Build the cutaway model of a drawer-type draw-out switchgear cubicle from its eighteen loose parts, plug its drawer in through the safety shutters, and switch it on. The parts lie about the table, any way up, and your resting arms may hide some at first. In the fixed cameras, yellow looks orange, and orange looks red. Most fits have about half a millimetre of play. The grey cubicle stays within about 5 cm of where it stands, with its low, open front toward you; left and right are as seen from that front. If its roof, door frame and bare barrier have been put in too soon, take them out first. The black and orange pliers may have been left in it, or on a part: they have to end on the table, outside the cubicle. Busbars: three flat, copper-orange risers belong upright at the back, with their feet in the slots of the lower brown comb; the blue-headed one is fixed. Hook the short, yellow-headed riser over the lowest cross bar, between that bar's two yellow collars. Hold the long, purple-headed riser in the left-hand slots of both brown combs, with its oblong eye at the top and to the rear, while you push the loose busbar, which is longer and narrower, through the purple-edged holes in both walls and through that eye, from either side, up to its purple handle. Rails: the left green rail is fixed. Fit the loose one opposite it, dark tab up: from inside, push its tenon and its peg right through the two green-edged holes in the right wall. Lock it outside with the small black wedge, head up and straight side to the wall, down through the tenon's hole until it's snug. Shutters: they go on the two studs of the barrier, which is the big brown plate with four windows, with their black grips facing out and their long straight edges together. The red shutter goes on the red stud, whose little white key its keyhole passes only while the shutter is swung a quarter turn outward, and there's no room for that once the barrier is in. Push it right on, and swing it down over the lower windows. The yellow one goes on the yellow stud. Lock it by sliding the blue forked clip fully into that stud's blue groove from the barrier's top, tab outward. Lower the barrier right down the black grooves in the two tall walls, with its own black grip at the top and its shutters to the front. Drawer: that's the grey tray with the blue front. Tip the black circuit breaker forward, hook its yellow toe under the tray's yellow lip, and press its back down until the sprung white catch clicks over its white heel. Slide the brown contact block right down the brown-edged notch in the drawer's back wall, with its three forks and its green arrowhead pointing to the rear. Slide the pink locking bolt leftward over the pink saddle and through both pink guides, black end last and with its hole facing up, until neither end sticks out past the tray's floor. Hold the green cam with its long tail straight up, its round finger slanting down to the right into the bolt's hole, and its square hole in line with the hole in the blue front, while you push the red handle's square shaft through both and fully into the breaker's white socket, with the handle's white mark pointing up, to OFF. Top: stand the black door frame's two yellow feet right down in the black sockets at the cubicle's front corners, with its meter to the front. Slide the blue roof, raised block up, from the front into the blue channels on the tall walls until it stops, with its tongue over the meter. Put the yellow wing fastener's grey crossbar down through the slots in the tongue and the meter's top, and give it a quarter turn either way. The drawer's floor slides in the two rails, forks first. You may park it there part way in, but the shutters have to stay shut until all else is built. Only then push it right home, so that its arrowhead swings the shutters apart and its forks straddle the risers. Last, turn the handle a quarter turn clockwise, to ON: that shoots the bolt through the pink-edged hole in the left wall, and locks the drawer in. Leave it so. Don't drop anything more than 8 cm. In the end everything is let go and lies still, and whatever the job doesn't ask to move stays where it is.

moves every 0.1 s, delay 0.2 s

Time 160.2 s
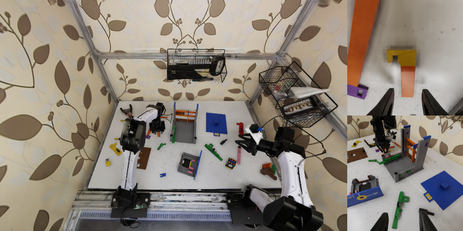C552 R581664341433545559565499576037 L468720383498600498599502517038

L500504501
L500502501
hold
hold
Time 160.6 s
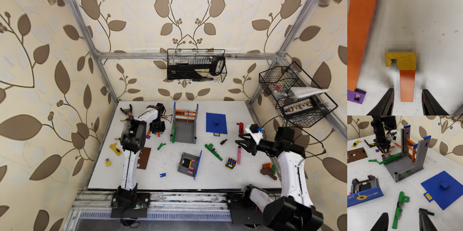C552 R581664341433545559565499576037 L468721383498600499599502517038

L499502500
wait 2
L498502500
L498502500
L499503500
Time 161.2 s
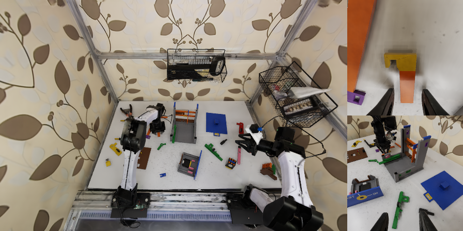C552 R581664341433545559565499576037 L468721383498600499599502517038

L499503500
L499503500
L499503500
L500500500
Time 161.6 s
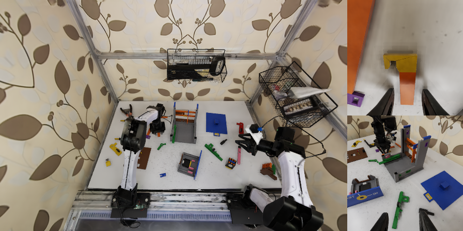C552 R581664341433545559565499576037 L468722383498600499599502517038

L500500500
L500499500
L500498500
L500497501
L500496501
L500496501
L500495501
L500495501
L499495501500500500461
L499495501500500500461
L500495501500500500483
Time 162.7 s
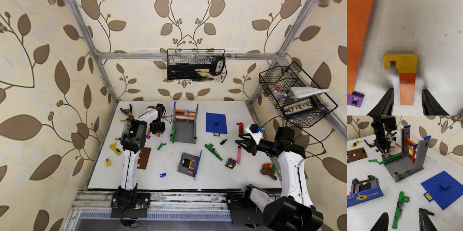C552 R581664341433545559565499576037 L468722383498600499599502517017

L500495501501500500484
L500495501501500500484
L500496502
L500496501
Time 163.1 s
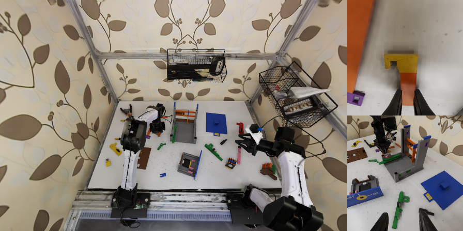C552 R581664341433545559565499576037 L468722383498600498599502517017

L500496502
L500497502
L500497501
L500497501
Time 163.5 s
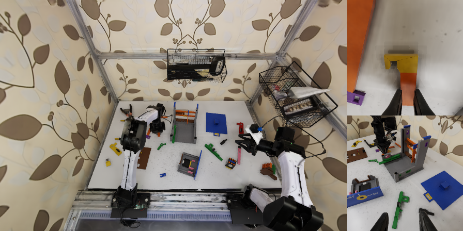C552 R581664341433545559565499576037 L468721383498600498599502517017

L500498501
L500498501
L500498501
L500498501
L500498501
L500498501
L500498501
L500498501
L500498501
L500498501
L500498501
L500498501
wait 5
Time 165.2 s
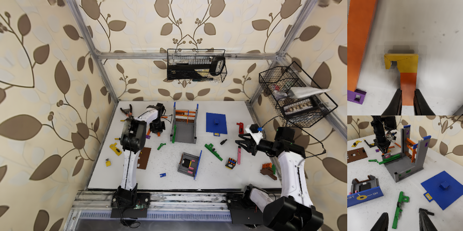C552 R581664341433545559565499576037 L468721383498600499599502517017

R501495498501501499500
R502489496502501498500
R502477491504501496500
R503465486507501494500
R501458479508501492500
R497459474507501492500
R494463470506501493500
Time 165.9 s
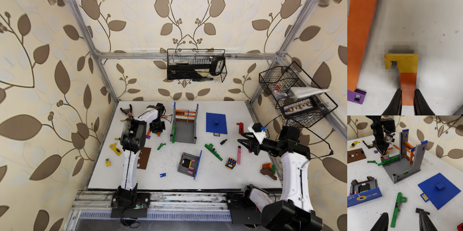C552 R582654338437545563567491574037 L468721383498600499599502517017

R494476477503500496500
R490480475500500497495
R485479473498500498495
R484476472
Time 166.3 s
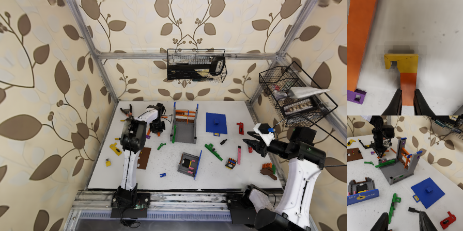C552 R581644331441544567567481572036 L468721383498600499599502517017

R483487480491500503500
R482499487482500508500
R482509495475501512500
R485511501472504513500
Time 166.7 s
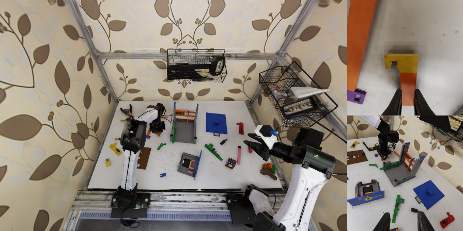C552 R575637324439545565565483574033 L468721383498600499599502517017

R486510504472507512500
R486508507473508511500
R484506508474509510495
R484505509474510509495
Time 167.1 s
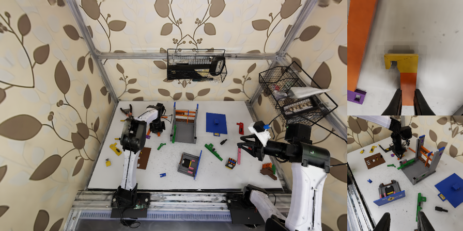C552 R569640323432553550565512575033 L468721383498600499599502517017

R481504509474512509500
R480502509474513509500
R477500509475514508500
R476499509475514508500
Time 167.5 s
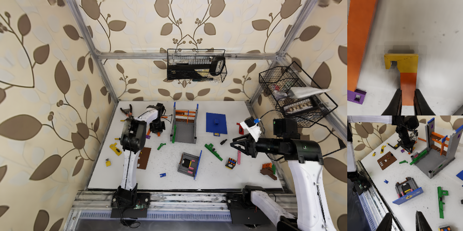C552 R561643324428559537565538566029 L468721383498600499599502517017

R474498509476515508500 L500495500
R473496508477516508500 L500489500
R470493506478516509494 L501476499
R468492504478516509494 L501465498
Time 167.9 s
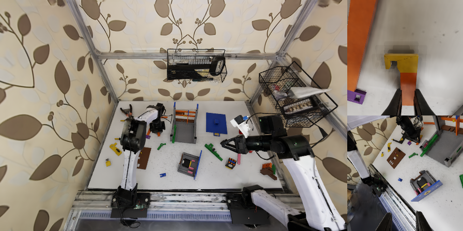C552 R552645323426563524566559546029 L468720383498600499599502517017

R472494511482515507500 L506460487501501498490
R477498519484514505500 L510461477501503497490
R481501526487513504500 L515465467500504497490
R490504534494510502500 L518473461499505496490
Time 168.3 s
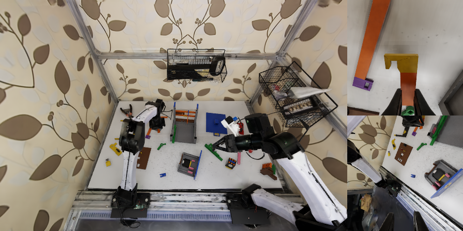C552 R543646322425564516566571524023 L469708384500600505599500517017

R498505541500506501500 L519480458499505495490
R505508546503504500500 L517483457499505495490
R504504537505501501500 L513488470499504495490
R506503533507498501500 L521490479500505494490
